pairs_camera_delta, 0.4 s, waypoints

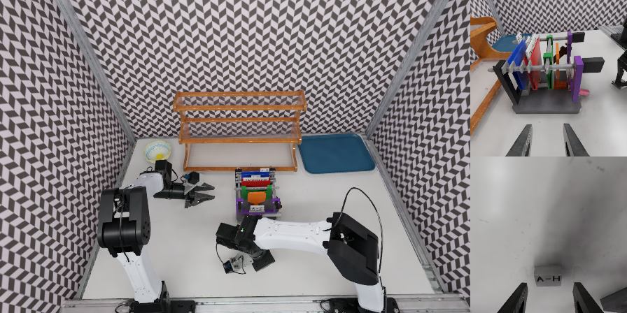R 87 331 817, 23 52 82, -41 -71 56, 48. L -86 129 872, 96 9 25, 7 82 -57, 33. Camera 875, -2 -63 -77

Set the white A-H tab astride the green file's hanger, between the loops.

R: position x=+3 y=+12 z=+12 rotation rx=-0.5 ry=+1.0 rz=-1.4 | L: position x=+0 y=+0 z=+0
